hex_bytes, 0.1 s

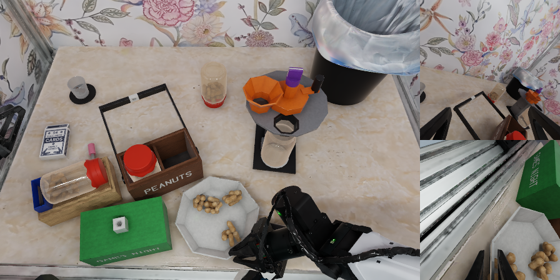R 43 666 110, -78 61 -8, -48 -52 71, 18. L -385 449 330, 53 -7 85, 69 -55 -48, 92. Camera 710, -2 86 51, 100 2 0

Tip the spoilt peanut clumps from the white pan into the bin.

8017FB8237FD7F17FFD0E80080080080080080009A
